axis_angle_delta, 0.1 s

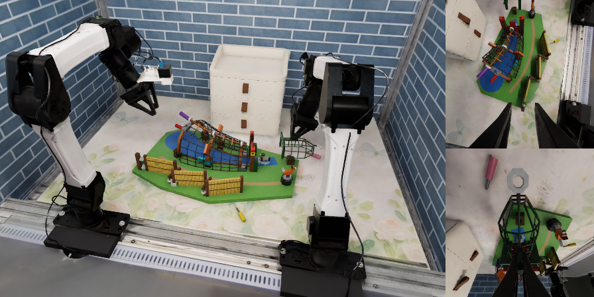R 367 -220 129, -3 25 -97, -99 -16 -1, 7. L 251 196 249, 7 -49 -87, -99 -16 1, 36. Camera -467 -153 704, 77 15 -62, 20 -98 0

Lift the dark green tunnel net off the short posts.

right position: -0.8 -3.5 -0.2; rotation: 0.05 -0.26 0.96 1.7; gripper: 0.0
left position: 0.0 0.0 0.0; gripper: 3.7
